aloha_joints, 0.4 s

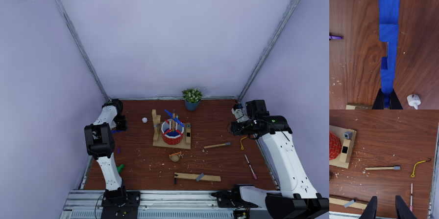R joints 1 73 85 -76 -2 -4, 273 -290 272, 44 4 -89, 11 -99 1, 29. L joints 7 119 96 -66 2 -96, 396 350 78, 3 -5 -100, 97 23 2, 10. Camera -104 50 895, 64 3 -77, 1 -100 -3
[0.127, 2.071, 1.670, -1.149, 0.039, -1.672, 0.11, 0.025, 1.268, 1.482, -1.319, -0.039, -0.072, 0.31]

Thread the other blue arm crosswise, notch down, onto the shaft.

[0.073, 1.842, 1.487, -1.163, 0.227, -1.393, 0.00, 0.248, 1.169, 1.244, -0.980, -0.040, -0.170, 0.31]
